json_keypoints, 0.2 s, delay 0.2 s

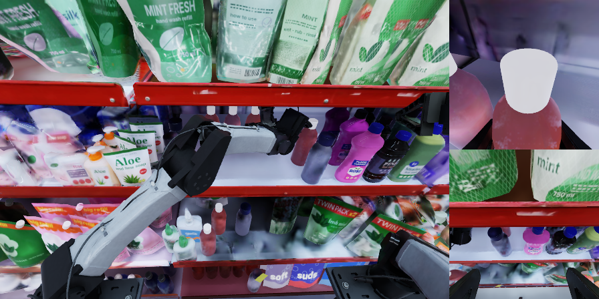R 189 -357 650, 84 -3 -54, -3 -100 1, 92. L 488 -105 441, 93 30 -21, 31 -95 0, 60. Camera -116 53 831, 76 -6 -64, -6 -100 3
{"right": {"points": [87.9, -352.9, 714.4, 190.8, -300.6, 649.4, 187.2, -412.8, 650.4]}, "left": {"points": [376.4, -140.5, 466.0, 500.3, -142.7, 441.0, 475.9, -66.7, 440.6]}}

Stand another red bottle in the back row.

{"right": {"points": [87.9, -352.9, 714.5, 190.9, -300.6, 649.6, 187.3, -412.8, 650.6]}, "left": {"points": [377.0, -134.5, 466.5, 499.0, -130.1, 440.6, 477.5, -65.0, 441.2]}}
